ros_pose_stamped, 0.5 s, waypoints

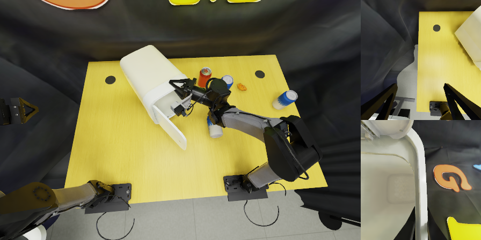R 400 2 227, 48 88 1, 2 -3 100, 13. L 272 474 311, 48 2 -87, 2 -100 -2, 92. Camera 58 7 717, 35 -5 -94, -7 -100 3
right_pose: {position: {x: 0.3999, y: 0.0023, z: 0.2266}, orientation: {x: 0.186, y: 0.678, z: 0.692, w: 0.165}}
right_gripper: {position: 0.0135}
left_pose: {position: {x: 0.2718, y: 0.4740, z: 0.3108}, orientation: {x: -0.968, y: -0.005, z: -0.250, w: 0.010}}
left_gripper: {position: 0.0920}

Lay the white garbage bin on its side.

right_pose: {position: {x: 0.4056, y: 0.0000, z: 0.2122}, orientation: {x: 0.194, y: 0.673, z: 0.694, w: 0.168}}
right_gripper: {position: 0.0000}
left_pose: {position: {x: 0.2718, y: 0.4738, z: 0.3109}, orientation: {x: -0.968, y: -0.005, z: -0.250, w: 0.010}}
